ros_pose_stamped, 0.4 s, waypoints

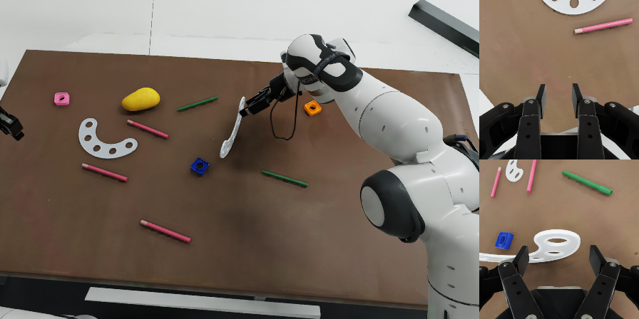R 665 9 77, -14 77 -63, 85 -23 -47, 77. L 435 558 238, 0 0 -100, -44 -90 0, 34. Camera 14 -5 929, 48 2 -87, 6 -100 1
right_pose: {position: {x: 0.6652, y: 0.0088, z: 0.0766}, orientation: {x: -0.769, y: -0.471, z: -0.158, w: 0.402}}
right_gripper: {position: 0.0765}
left_pose: {position: {x: 0.4353, y: 0.5575, z: 0.2383}, orientation: {x: -0.974, y: 0.226, z: 0.002, w: 0.001}}
left_gripper: {position: 0.0339}

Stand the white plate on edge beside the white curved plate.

right_pose: {position: {x: 0.6637, y: 0.0084, z: 0.0775}, orientation: {x: -0.769, y: -0.472, z: -0.157, w: 0.401}}
right_gripper: {position: 0.0771}
left_pose: {position: {x: 0.4354, y: 0.5576, z: 0.2382}, orientation: {x: -0.974, y: 0.226, z: 0.002, w: 0.001}}
left_gripper: {position: 0.0334}
